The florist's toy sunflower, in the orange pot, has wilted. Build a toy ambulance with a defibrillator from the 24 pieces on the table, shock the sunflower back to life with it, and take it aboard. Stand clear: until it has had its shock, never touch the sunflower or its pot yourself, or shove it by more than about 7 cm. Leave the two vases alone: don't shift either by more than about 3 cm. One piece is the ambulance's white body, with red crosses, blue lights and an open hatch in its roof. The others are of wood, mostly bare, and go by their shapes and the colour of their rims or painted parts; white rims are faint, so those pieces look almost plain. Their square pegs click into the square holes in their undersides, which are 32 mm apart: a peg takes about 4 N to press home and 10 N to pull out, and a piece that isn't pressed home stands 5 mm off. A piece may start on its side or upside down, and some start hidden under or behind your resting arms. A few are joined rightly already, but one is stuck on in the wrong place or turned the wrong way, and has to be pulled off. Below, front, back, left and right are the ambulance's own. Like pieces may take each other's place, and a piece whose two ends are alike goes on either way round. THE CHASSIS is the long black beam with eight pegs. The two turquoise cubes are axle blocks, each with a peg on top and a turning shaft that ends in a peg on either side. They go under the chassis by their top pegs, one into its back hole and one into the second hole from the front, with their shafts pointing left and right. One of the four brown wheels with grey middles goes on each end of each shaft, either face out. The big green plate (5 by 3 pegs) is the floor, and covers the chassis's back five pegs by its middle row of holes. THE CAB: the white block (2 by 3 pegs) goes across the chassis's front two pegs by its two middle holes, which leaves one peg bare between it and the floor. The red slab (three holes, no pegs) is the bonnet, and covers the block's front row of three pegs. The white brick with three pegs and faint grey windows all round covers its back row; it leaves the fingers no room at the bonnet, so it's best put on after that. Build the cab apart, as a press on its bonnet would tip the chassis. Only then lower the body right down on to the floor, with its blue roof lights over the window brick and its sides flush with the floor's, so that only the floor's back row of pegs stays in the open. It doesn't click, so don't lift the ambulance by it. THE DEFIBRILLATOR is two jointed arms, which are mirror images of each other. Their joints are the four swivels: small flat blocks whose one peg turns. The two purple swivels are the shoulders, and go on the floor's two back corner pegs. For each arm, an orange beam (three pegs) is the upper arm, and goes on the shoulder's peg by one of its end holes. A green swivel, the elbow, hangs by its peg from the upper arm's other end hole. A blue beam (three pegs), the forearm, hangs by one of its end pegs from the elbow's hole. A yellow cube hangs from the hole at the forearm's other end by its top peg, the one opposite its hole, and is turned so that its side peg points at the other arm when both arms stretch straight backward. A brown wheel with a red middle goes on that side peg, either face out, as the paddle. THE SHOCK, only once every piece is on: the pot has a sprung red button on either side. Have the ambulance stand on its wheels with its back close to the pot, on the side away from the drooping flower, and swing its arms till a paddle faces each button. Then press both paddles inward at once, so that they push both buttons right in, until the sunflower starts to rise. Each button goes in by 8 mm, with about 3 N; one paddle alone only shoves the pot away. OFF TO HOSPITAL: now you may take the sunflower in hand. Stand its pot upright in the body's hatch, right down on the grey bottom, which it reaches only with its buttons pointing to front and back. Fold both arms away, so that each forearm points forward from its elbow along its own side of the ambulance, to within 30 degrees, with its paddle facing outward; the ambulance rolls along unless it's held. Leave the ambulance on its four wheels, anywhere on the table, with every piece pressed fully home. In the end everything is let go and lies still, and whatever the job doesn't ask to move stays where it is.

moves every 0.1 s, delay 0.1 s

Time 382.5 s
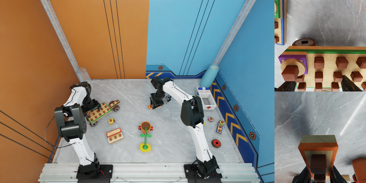C550 R526704385473596492529501404031 L424699368504600494578500563077

L494544464479501505490
L495534471484501504490
L496526479488501503490
L497521484491500502490
L498514490495500502490
L499507494498500501490
L500499500502500500490
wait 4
L501500499502500500514
L501500500502500500508
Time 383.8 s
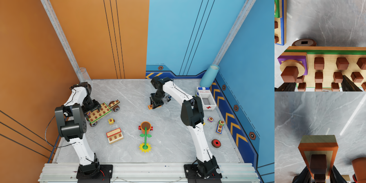C550 R526704385473596492529501404031 L424699368504600494578501563077

L501500499502500500507
hold
hold
L501498499
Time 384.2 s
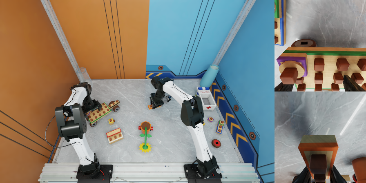C550 R526704385473596492529501404031 L424699368504600494578500563085

L501498499
L500488500
L500479501
L499467502
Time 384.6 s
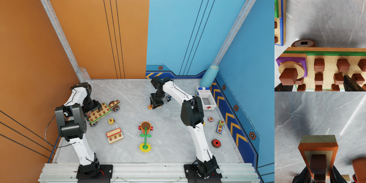C550 R526704385473596492529501404031 L424699368504600494578501563085

L499458504503501500500
L499461502
L501467497
L502479494
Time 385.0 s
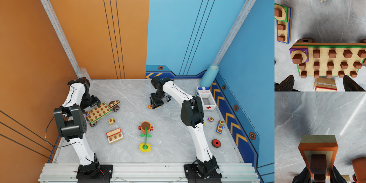C550 R526704385473596492529501404031 L423689370504600497578499563085

L502487494
L501492496
L501493498
L500493500
